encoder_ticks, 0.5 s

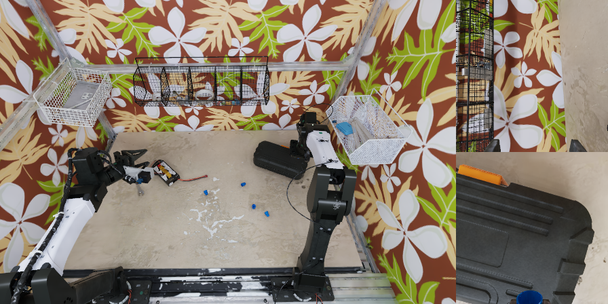R joints -7 117 105 -56 2 3, 480 -372 127, 35 -8 -93, -19 -98 1, 14. L joints 6 67 52 -8 39 96, 368 229 269, 76 -57 -31, -34 6 -94, 44. Camera -124 -64 874, 65 0 -76, -2 -100 -1
1964,3378,3243,1412,2071,2086,14,2115,2810,2641,1958,2497,3143,44

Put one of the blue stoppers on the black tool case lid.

1941,3370,3156,1523,2039,2047,0,2115,2810,2641,1958,2497,3143,44
